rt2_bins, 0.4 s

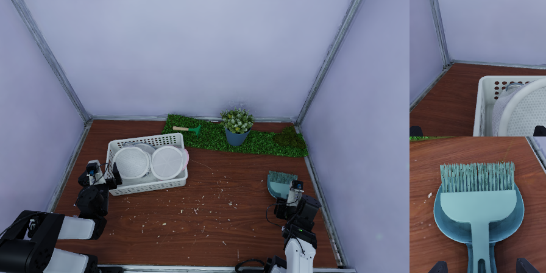R 251 -392 83, 75 -15 -65, -20 -98 0, 61. L 350 330 146, 97 25 -6, 25 -97 -5, 93. Camera -107 -77 907, 63 1 -77, 2 -100 0

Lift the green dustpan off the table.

0 128 128 107 128 128 130 90 128 128 128 128 128 128 0
